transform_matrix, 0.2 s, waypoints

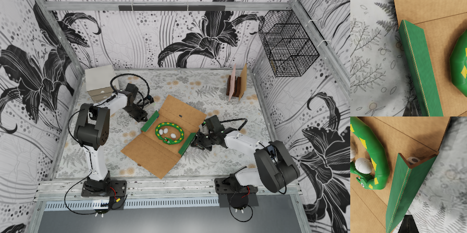R 199 -115 35, 10 61 -78, -21 -76 -62, 0. L 354 136 32, -1 -43 -90, -73 -61 30, 0. Camera -151 1 936, 50 -3 -87, -3 -100 2
right matrix: 0.972 -0.214 0.096 0.199 -0.227 -0.757 0.612 -0.115 -0.058 -0.617 -0.785 0.035; gripper: 0.000
left matrix: 0.681 -0.732 -0.009 0.354 -0.662 -0.611 -0.434 0.136 0.312 0.302 -0.901 0.032; gripper: 0.000

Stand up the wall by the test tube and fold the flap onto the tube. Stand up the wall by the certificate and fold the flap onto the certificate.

right matrix: 0.971 -0.213 0.105 0.200 -0.232 -0.754 0.614 -0.114 -0.052 -0.621 -0.782 0.035
left matrix: 0.678 -0.734 -0.039 0.350 -0.648 -0.572 -0.502 0.117 0.346 0.366 -0.864 0.038
